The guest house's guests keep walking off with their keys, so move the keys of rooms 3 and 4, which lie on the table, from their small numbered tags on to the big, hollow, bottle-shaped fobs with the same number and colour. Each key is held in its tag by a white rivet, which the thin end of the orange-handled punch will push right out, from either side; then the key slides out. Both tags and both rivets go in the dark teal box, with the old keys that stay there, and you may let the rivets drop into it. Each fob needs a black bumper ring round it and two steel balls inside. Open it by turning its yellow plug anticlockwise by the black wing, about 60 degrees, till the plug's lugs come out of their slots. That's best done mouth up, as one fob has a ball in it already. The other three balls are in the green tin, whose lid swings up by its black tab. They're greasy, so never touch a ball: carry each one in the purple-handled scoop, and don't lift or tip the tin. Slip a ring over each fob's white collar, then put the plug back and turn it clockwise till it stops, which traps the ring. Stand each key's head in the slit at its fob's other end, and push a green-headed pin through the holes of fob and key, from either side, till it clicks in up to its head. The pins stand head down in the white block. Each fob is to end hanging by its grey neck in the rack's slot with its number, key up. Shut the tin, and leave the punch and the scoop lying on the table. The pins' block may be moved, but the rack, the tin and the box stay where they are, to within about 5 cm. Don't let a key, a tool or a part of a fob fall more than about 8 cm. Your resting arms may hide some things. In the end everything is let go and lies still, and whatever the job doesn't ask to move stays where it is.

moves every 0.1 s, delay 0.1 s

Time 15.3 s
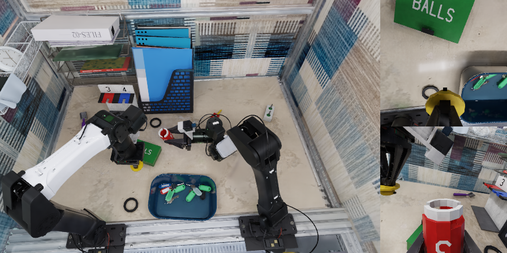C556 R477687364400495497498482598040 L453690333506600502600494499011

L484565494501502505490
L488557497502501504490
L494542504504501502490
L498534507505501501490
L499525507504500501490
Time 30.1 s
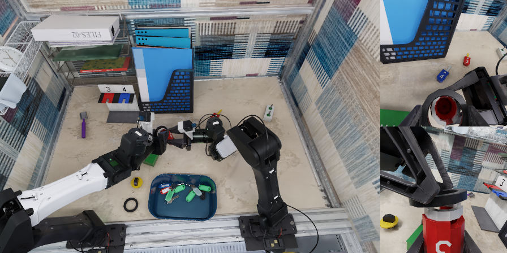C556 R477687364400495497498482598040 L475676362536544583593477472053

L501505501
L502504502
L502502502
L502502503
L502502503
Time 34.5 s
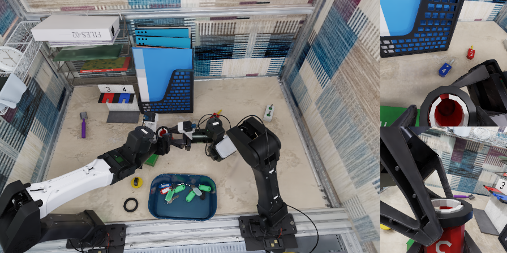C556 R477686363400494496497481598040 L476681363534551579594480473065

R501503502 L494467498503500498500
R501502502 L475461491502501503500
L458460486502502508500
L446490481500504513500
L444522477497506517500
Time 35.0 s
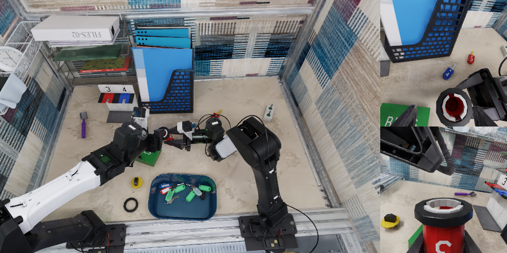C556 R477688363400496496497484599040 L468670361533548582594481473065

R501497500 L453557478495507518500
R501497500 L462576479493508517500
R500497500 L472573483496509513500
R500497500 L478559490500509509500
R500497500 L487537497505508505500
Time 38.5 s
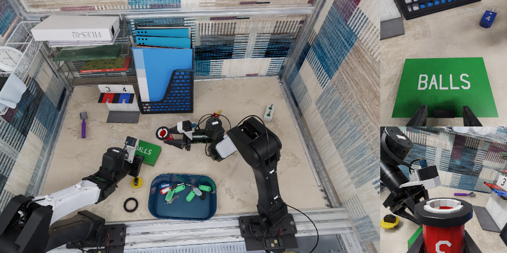C556 R477687364400495496497483599040 L448712356526561575594501466042

L498504499
L497506497
L496509495
L496510494497498501500
L496510494497498501500
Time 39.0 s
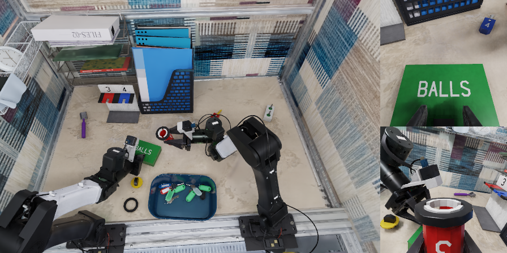C556 R477687364400495496497483599040 L449711357527557577594501466042

L497507497
L498505497
L500503498
hold
hold
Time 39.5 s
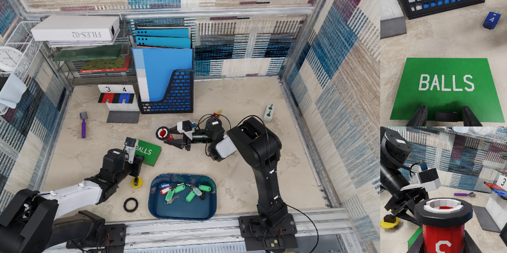C556 R477687364400495496497483599040 L448713356525559577595500468042

L500501499500501500478
L500501499500501500478
L500500500500501500488
hold
hold
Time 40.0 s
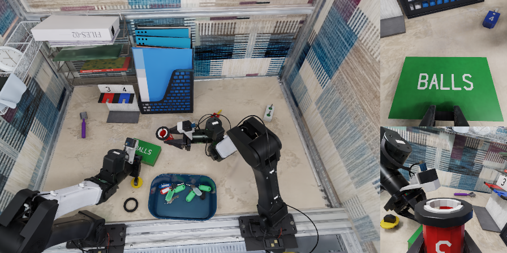C556 R477687364400495496497483599040 L448713356526559576595500468022

hold
L501498500497500501500
L501496501495500502500
L501491502488500505500
L501487503482500507500
L502482505474500510500
L502480506470500512500
L503480507466500513500
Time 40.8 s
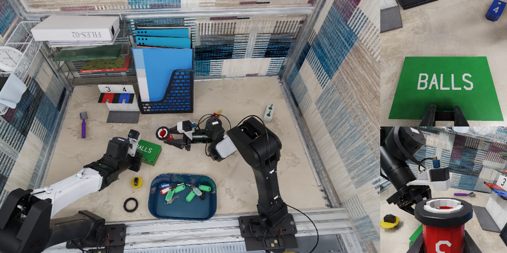C556 R477687364400495496497483599040 L449709358521575563594501467022

L502481506464500514500
L500484503464499513500
L498486501465499513500
L495490496471499511500
L494493493475498509500
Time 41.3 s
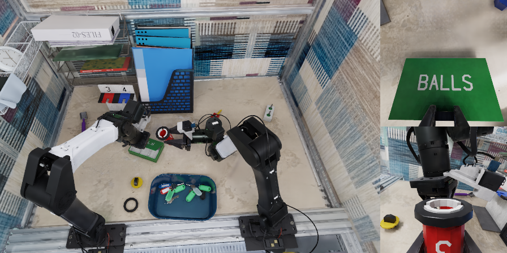C556 R477687364400495496497483599040 L453702365509596527594501466022

L493496489483499506500
L492498487488498505500
L491500486492498503500
L491500487493498503500
L492500487493498503500
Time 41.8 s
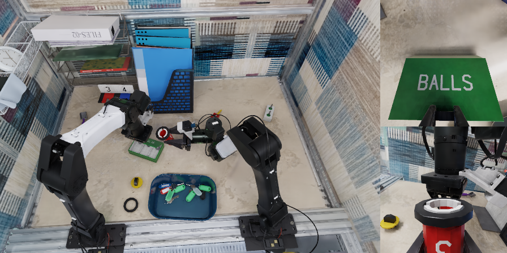C556 R477687364400495496497483599040 L453700367505599516594501465022

L492500487493498503500
L492500488493499502500
L494500490495499502500
L496501493496499501500
L498501495
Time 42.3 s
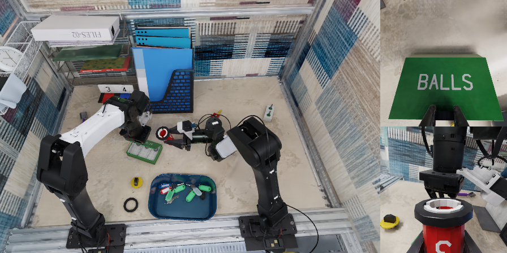C556 R477687364400495496497483599040 L451700365503599512594501467022

L499501497
L499501498
hold
hold
hold
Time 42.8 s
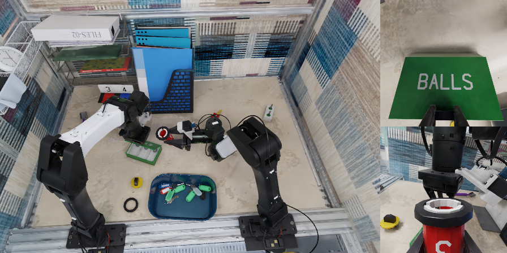C556 R477687364400495496497483599040 L451700364502599510594501467022

L500501500500500500520
L500501500500500500520
L502500503501501500511
L503500506503501499500
L504500507503501499500
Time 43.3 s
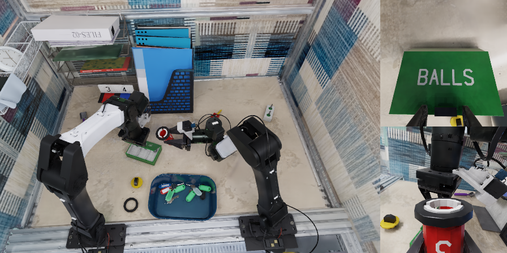C556 R477687364400495496497483599040 L450700362502600507594501467041

L504499507503501499500
L503491503510501497500
L502483499517501494500
L497481489528500490500
L495477485538500486500
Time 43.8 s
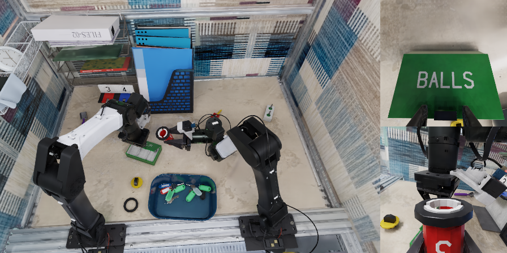C556 R477687364400495496497483599040 L450701361504599514595501467041

L496487488543500484500
L500496497546500483500
L508502517540500486500
L514500533533500488500
L519484547526499491500
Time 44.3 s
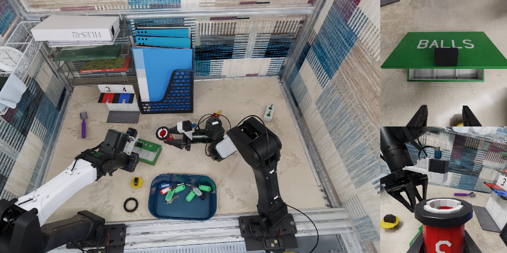C556 R477687364400495496497483599040 L445705348516586547594500467041

L518474548520499494500
L516468545514499496500
L516463545511499497500
L517465547510500497500
L517472546509500498500
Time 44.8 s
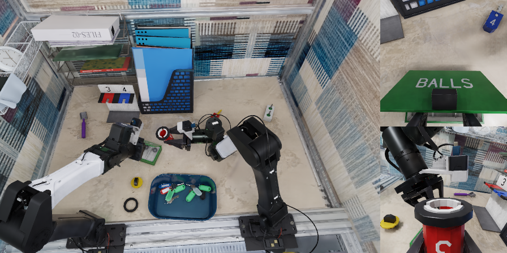C556 R477687364400495496497483599040 L451702364521577561595500468041

L515483541507500499500
L513488537506500499500
L510489530507500499500
L507488525507500499500
L504486518507500499500
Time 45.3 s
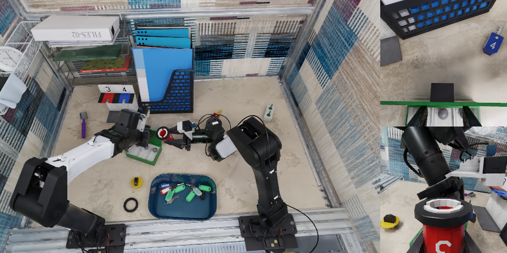C556 R477687364400495496497483599040 L456701376521577561595500468041

L503485515507500499500
L502485513507500499500
L502486512507500499500
L502486512507500499500
L502486512507500499500
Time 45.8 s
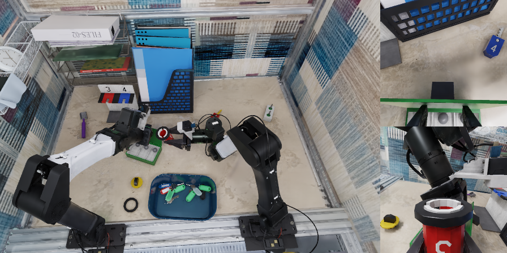C556 R477687364400495496497483599040 L456700377521576561595500468041

L502487510506500499500
L501491507505500499500
L500495504
L499498501
hold
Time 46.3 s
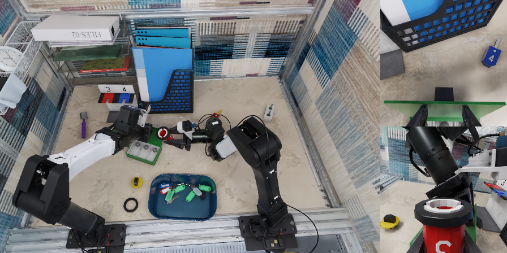C556 R477687364400495496497483599040 L457697380522572566595500468041

L499501498
L499501498
L499501498
L499501498
L499501498
L499501498
L499501498
L500501497
L500501497
L500501497
L500501498
L500501498
L500502498
L500502498
L500501499
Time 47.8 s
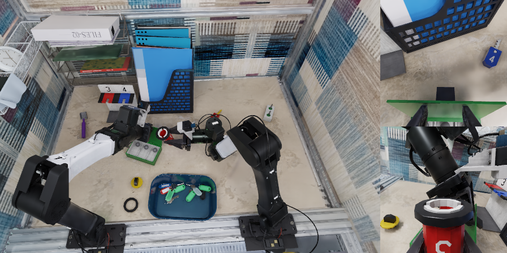C556 R477687364400495496497483599040 L457697380522572566595501468041

hold
hold
hold
L496493491500500500495
L490487481500500500494
L468490486502495499500
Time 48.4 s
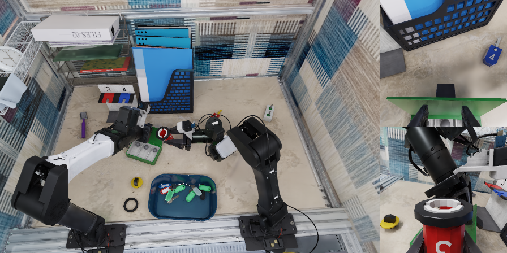C556 R477687364400495496497483599040 L456696379522572566595501468038

L449497497503491498500
L431510510503486498500
L429513517505486498500
L433510521508488497500
L435507525511489498500
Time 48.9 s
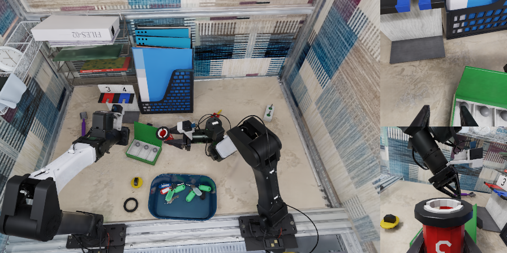C556 R477687364400495496497483599040 L431698377509571570599500487036

L435509527512490498500
L435515527511490499500
L435520527511490500500
L436519527511490501500
L438518527512490502500
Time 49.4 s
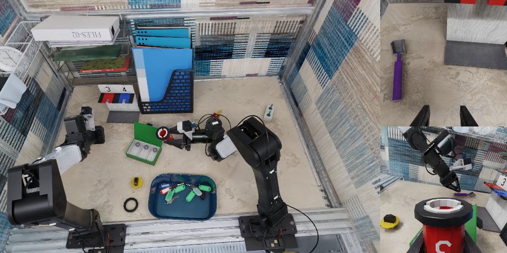C556 R477687364400495496497483599040 L400705383493564576600500510036

L439516527512490502500
L450510525512493503500
L459503525512495503500
L476492523511498503500
L488489519509501503500
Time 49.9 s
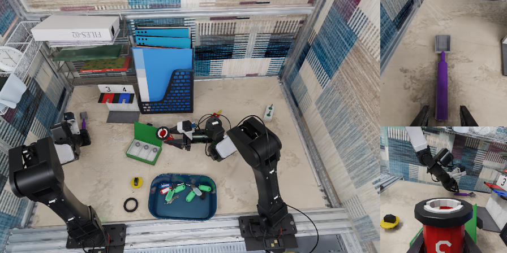C556 R477687364400495496497483599040 L380715386481560577597500524036

L496490514507502502500
L498495511505502501500
L498497509503502501500
L498499508503502500500
L499499506
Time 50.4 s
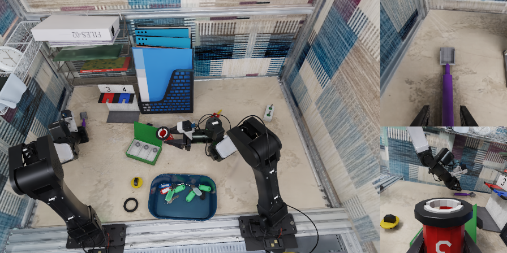C556 R477687364400495496497483599040 L377713390479555581597501524036

L499499504
L499499502
hold
hold
hold
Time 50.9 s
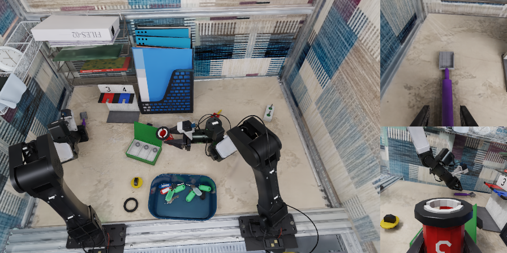C556 R477687364400495496497483599040 L377712391480553582597500523036

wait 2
L502511503
L504520507499499500500
L503526511
L500523514
L500509513
